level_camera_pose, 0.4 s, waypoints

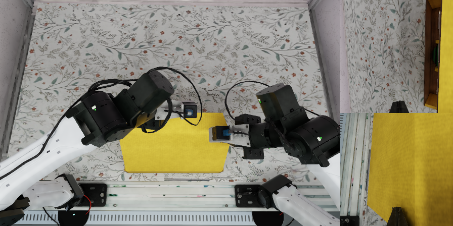R 147 647 139, -59 80 7, -1 -9 100, 0. L -19 612 235, 33 81 49, -2 52 -85, 0. Camera 867, 1 95 31, 100 -1 0
R537662285441580507499491600000 L495653309533581549498552415000

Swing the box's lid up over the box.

R537661285440580508500490599000 L494654305534580549499552415000
